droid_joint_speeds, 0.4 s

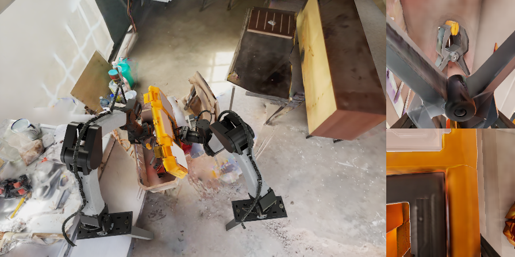R joints 28 137 53 65 -38 69, 385 19 12, 36 90 -25, 7 -29 -95, 52. L joints -17 121 81 -45 14 -27, 372 156 7, 0 -25 -97, 16 -96 25, 73. Camera -113 -45 916, 50 -3 -87, -9 -100 -2

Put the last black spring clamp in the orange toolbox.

[0.00, 0.00, 0.00, 0.00, 0.00, 0.00, 0.88, -0.17, 0.54, 0.14, 0.22, -0.23, -0.12, 0.29]
